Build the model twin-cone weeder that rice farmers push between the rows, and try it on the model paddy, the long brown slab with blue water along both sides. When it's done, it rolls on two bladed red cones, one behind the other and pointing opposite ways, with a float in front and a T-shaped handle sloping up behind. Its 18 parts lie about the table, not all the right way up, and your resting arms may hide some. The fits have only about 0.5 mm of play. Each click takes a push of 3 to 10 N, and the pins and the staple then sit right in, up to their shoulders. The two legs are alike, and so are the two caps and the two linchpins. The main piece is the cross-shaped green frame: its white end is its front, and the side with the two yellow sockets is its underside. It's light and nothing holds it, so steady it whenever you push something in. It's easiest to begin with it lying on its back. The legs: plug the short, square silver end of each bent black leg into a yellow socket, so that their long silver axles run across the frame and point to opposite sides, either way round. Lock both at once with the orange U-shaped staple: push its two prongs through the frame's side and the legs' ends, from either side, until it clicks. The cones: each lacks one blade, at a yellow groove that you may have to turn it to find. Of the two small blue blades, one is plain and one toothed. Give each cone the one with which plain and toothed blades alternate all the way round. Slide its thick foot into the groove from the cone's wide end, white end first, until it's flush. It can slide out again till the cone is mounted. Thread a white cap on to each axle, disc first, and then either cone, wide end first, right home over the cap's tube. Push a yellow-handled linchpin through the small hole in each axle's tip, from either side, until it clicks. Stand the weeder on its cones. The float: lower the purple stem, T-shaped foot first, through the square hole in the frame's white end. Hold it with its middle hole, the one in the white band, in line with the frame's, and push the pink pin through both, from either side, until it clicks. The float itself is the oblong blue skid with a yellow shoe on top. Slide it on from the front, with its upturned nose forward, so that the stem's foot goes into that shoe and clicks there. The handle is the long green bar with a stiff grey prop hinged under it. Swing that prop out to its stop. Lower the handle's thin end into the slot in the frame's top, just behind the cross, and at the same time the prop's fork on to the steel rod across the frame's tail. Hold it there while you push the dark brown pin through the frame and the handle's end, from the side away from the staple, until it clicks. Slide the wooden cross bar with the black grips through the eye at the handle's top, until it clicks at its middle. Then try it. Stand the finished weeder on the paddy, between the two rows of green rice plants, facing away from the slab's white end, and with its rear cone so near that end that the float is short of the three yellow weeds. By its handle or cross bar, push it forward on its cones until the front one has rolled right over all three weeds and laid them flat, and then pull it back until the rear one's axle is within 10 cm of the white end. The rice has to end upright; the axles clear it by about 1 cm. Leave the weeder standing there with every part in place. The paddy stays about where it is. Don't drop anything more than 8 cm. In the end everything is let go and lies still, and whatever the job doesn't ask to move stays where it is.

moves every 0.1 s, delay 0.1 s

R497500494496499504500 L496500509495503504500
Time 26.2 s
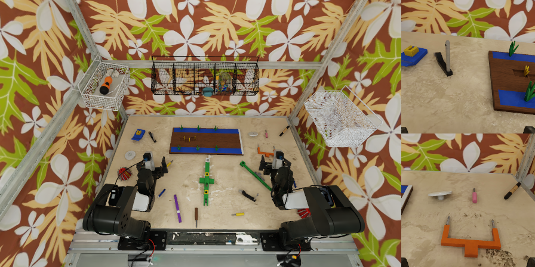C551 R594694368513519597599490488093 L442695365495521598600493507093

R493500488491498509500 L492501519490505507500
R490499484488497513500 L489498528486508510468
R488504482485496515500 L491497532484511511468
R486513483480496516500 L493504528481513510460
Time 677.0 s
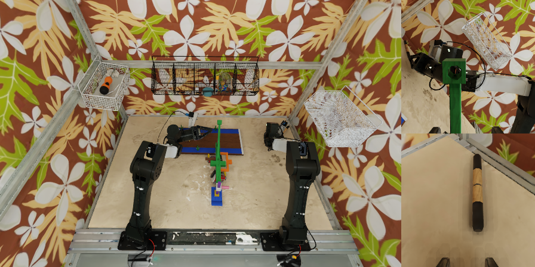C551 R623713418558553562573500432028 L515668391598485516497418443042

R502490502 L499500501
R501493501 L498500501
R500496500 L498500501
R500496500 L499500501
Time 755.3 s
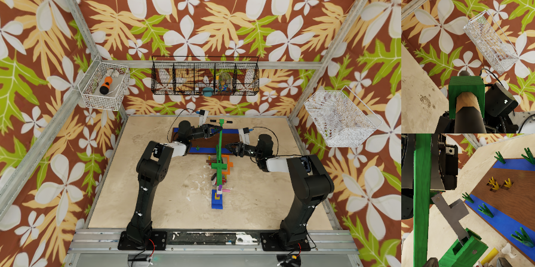C551 R535686379408516537537568563046 L528667392598487516499418443012

L500506501
L501506500
R492503505501500500500 L501506500
R483505509503499499500 L500506501
R479505511503499499500 L500506501
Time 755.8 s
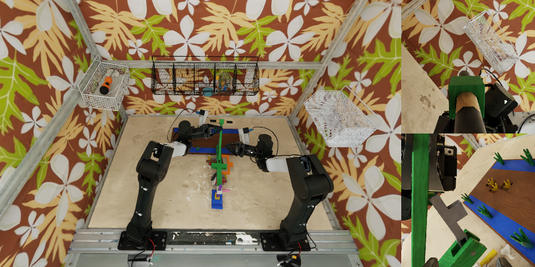C551 R533688380409516537538568563046 L528667392598487516499418443012

R480502509504499499500 L501506500
R485500508504500499500 L501506500
R488499508503501499500 L500506500
R492499505 L501506500
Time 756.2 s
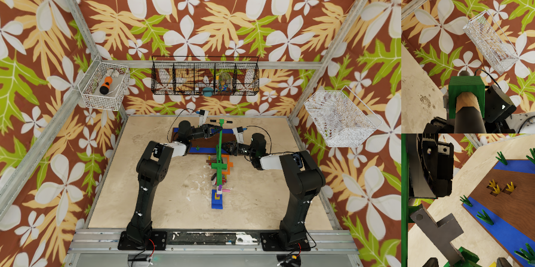C551 R527689383408516536537567564046 L528667392598487516499418443012

R495499503 L500506500
R498500504 L500506500
R499501506 L501506500
R500501509 L501506499
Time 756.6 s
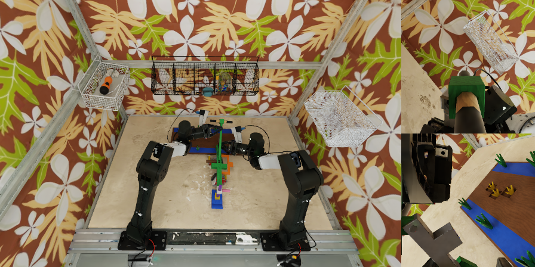C551 R526689384409516537538566565046 L528667393598487517499418443012

R501501510501501499500 L502506497
R502501509 L502506497499502500490
R503502509501502499500 L502506495
R504502510 L503506494499503501490
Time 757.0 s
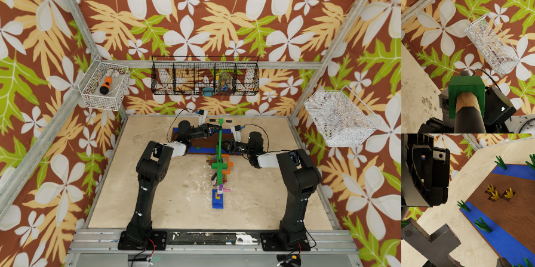C551 R525689386408516536537566565046 L528667393598487518500418443012

R504502509501503499500 L503506494499503501490
R504502509501503499500 L504506492498504501490
R506503510501504498500 L505506490498505501490
R507503511501505498500 L506506489498506501490
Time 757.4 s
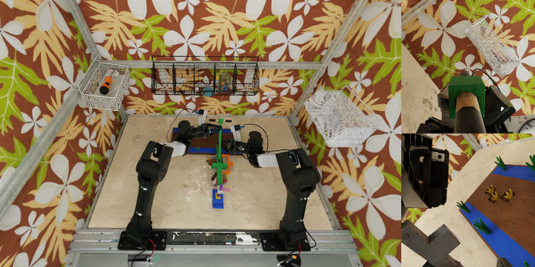C551 R525689386408516536537566565046 L527667394597487519500418443012

R507503512501505498500 L506506488498506501490
R508503511500505498500 L506506488498506501490
R507503511501505498500 L506506488498506501490
R508503511500505498500 L506506488498506501490
R508503511500505498500 L506506488498506501490
R508503511500505498500 L506506488498506501490
R508503511500505498500 L506506488498506501490
R508503511500505498500 L506506488498506501490
R507503510500505498500 L506506488498506501490
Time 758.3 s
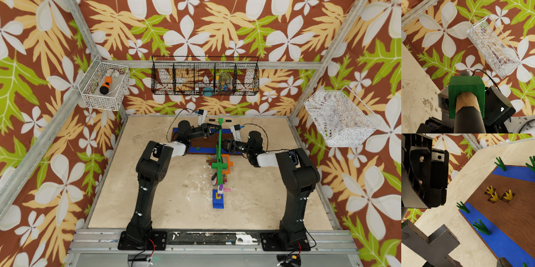C551 R525689387408516536537566566046 L527667394597487519500418443011

R507503510500506499500 L506505488498506501490
R508503510500506499500 L506506488498506501490
R508503510500506499500 L506506488498506501490
R507503510500506499500 L506506489498506501490
R508502510500506499500 L506506488498506501490
R508502510500506499500 L506505488499506501490
R507502509500506499500 L506505488499506501490
R508502510500506499500 L506505488498506501490
R508502510500506499500 L506505488499506501490
R506501504500504499500 L505505491499505501490
R504500499500503499500 L504505493500504501490
R503499494500502500500 L503505495500503501490
R501498489499501500500 L501505497501502500490
R507497484 L501505497
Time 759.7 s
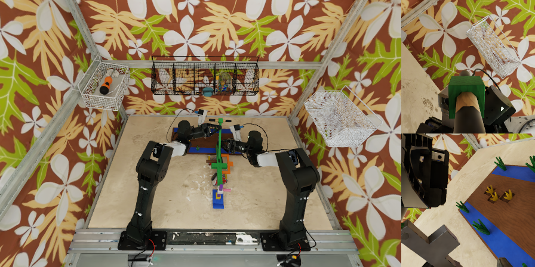C551 R525690386408516536537565566047 L527668394597487519500418443012

R513494482499500500500 L501503498
R521489480
R527485480 L498499502
R528485474500499499500 L497499503
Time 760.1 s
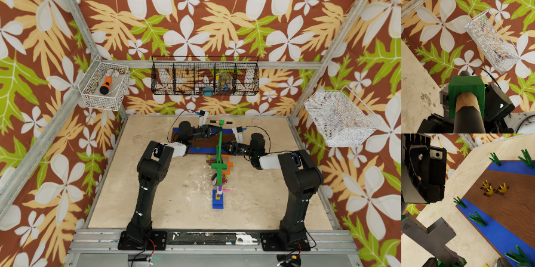C551 R533690384411518541542566562047 L528668392598488516499417444012

R523486466497499498500 L497500503
R514487460493500496500 L497500504
R508489459490501495500 L497500504
R504493464488504493500 L497500504
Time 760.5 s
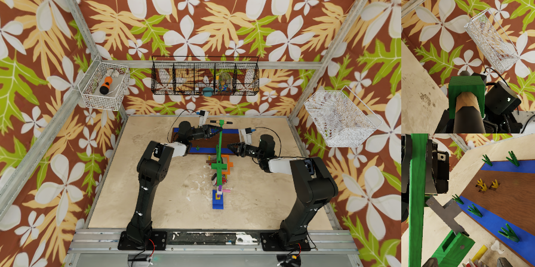C551 R539684377413523544547567557047 L528668392598488516498417444012

R502499467486506492500 L497500504
R501503470484507490492 L497500504
R498506470483507489492 L497500504
R498506471484508488491 L497500504
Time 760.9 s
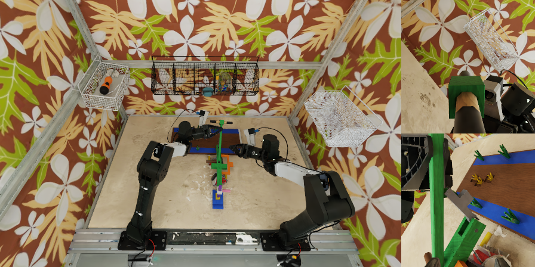C551 R540682372420534549557569545039 L528668392598487515498418443012

R498502474485508488495 L498501503
R497497478487508488500 L499501502
R496494481488509488500 L499501502
R496494481489509487500 L498501503
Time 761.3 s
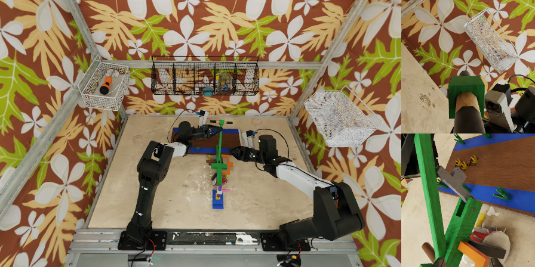C551 R539682368430550551570564532034 L528668392598487515498418443012

R496495481489509486500 L498501503
R497495482490509486500 L498501503
R497495483491509485500 L499501502
R497495484492509485500 L499501502
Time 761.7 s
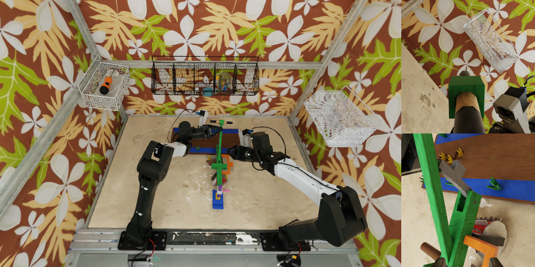C551 R536680366443564552581555521034 L528668392598487515498418443012

R496495485492509484500 L499501502
R496497488493509484500 L499501502
R496502489492510483500 L499501502
R496505490493510482500 L499501502
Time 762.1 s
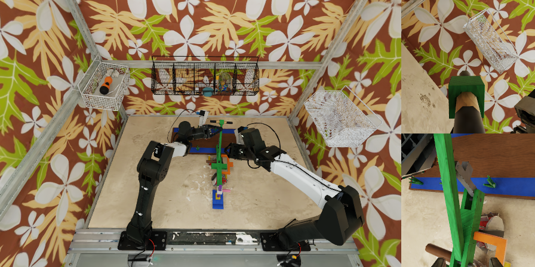C551 R533676365458573554590542513034 L528668392598487515498418443012

R495504491494509481500 L499501502
R494501493496509481500 L500501502
R494500494497508481500
R499502493497506485500
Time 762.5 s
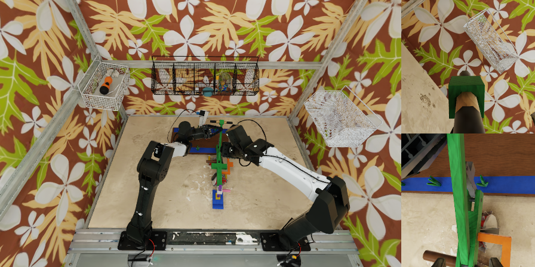C551 R528675365476580555597525506034 L528668392598487515498418443012

R501503494498505488500
R503504495498504490500
R498502496498503492500
R495500496498502494500
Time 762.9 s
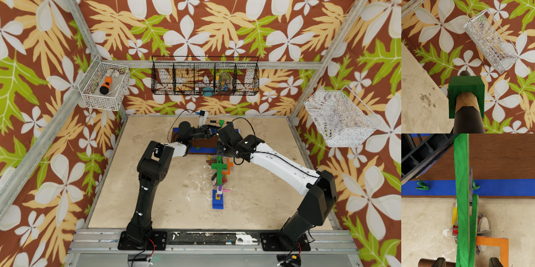C551 R527675367487582556599514502034 L528668392598487516498418443012

R495500496498502494500
R495500495498502494500
R495501495498501495500
R497502493498501496500
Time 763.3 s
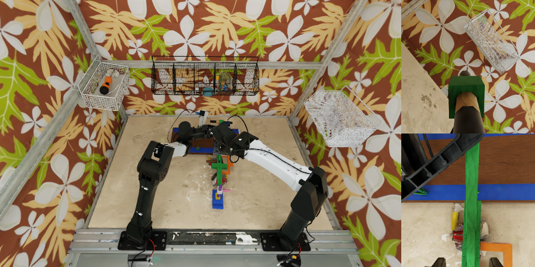C551 R525674368492582557600509501034 L528668392598487516499418443012

R500503492498500497500
R501503491
R500502491
R499502491
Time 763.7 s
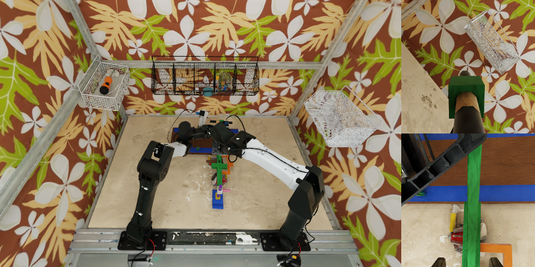C551 R525674369494582557600507500034 L528668393598487516499418443012

R499502491
R499502491
R498502491
R498502491
R498502491
R498502491
R498502491
R499502492
R500501495
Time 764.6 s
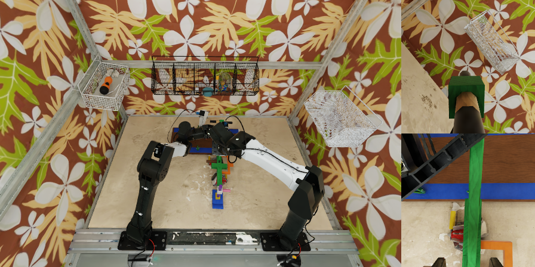C551 R524675367494582557600506501034 L528668393598487516499418443012

R501501497
R501500497
R501500497
R501500498
R501500498
R501500498
R501500498
R501500498
R501500498
R501500498
R501500498
R501507502500501501500
R501514506500502501500
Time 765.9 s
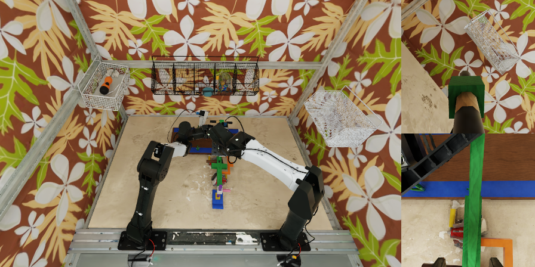C551 R525676366495583555600505500034 L528669393598487516499418443012

R500512507
R499511511502502502500
R497511513502502502500
R498514513502502501500
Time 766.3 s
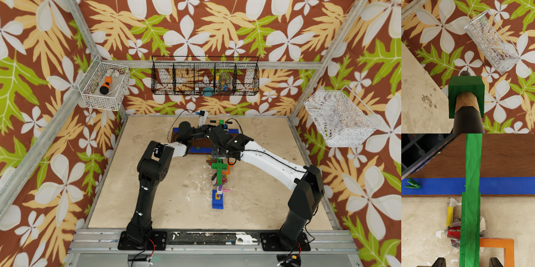C551 R525679367495583556600506500034 L528669393598487516499418443012

R499514514
R499516514
R500516513
R500515513
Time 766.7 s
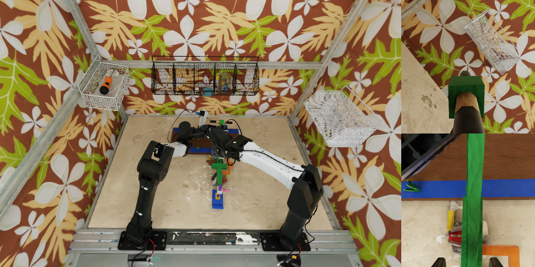C551 R524681368495582556600507499034 L528669393598487516499418443012

R500515512
R500514512
R500513510
R500511509
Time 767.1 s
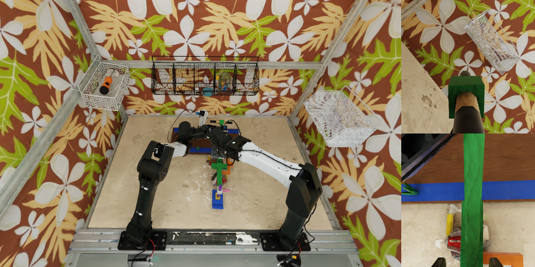C551 R524683370495582557600507498034 L528669393598487516499418443012

R500509508
R500508507
R500509507
R500508505
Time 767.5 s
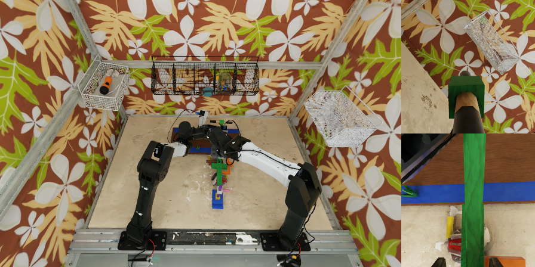C551 R524684371495582557600507498034 L528668393598487516499418443012

R500506504
R500505504
R500505504
R501505504
R501505504
R501505504
R500505504
R500505503
R500505503
R500504502
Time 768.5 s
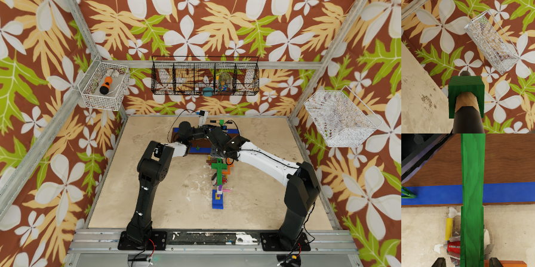C551 R524685371496582557600507497034 L528668393598487516499418443012

R500503502
R500504502
R500504502
R500503502
R500503502
R500504502
R500503502
R500503502
R500503502
R500504502499500499466
R500503502499500499466
R500503502500500500487
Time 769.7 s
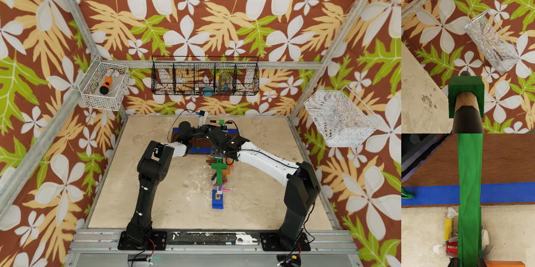C551 R525685371497582557600506497009 L528669393598487517499418443012

R498502501500499501492
R498502501500499501492
R497502501500499501492
R497502501
R498502501
R498502501
R497502501
R497502501
R497502501
R498502501
R498502501
R498502501
R498502501
R497502501
R498502501
R498502500
R498502500
R498502500
R498502500
R498502500
R498502500 L501500499500500500520
R498502500 L502499498500501500520
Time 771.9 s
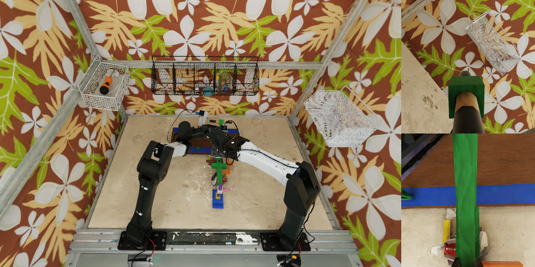C551 R525685372497582558600506497009 L528668393598487517499418443014

R499502500 L496500498500500500517
R499502500 L490503497
R499502500 L478506495
R499502500 L467509493
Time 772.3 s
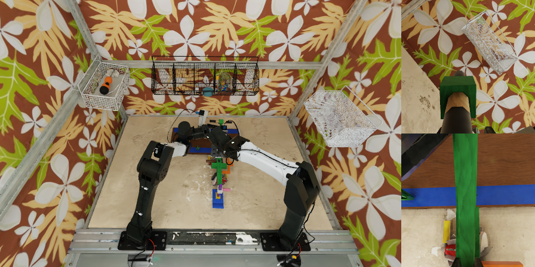C551 R525685372496582558600506498009 L526669392598486516498418443030

R499502500 L462507491502499502500
R499502499 L464498489507499503500
R499502499 L476491482515498505500
R499502499 L486489478522498508500
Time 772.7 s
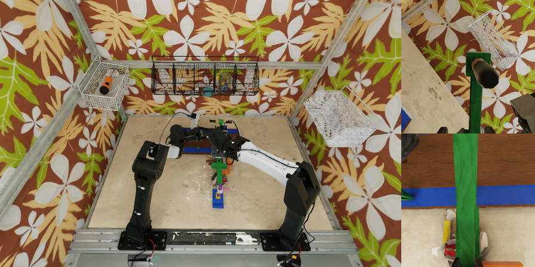C551 R525685372496582558600506498009 L516672391598488517500418442030

R499502499 L491494477526497510500
R499502499 L493501480526496512500
R499502499 L492509481525496513500
R499502499 L492514482524496514500
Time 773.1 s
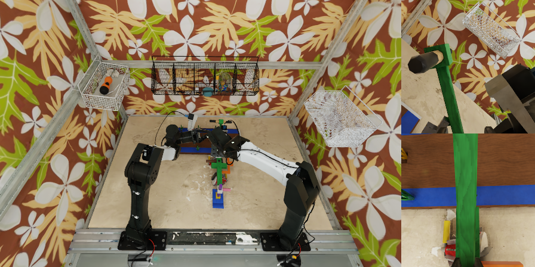C551 R525685372496582558600506498009 L514668384598491517508436423030

R499502499 L491515482525496514500
R499502499 L491515482525497514500
R499502499 L491516481525498514500
R499501499 L490517482525498514500
